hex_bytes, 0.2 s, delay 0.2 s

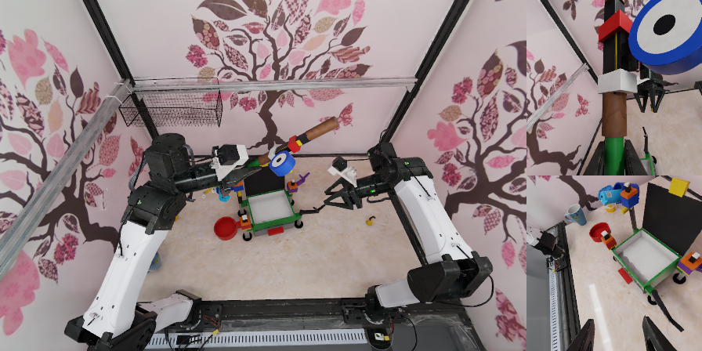R 201 577 396, -81 58 9, 30 27 91, 47. L -25 383 354, 92 11 38, 29 45 -85, 15. Camera 888, -1 77 64, 100 1 0

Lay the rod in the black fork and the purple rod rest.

8158097EF7EB8027F37E99437A77998758C898AFFF
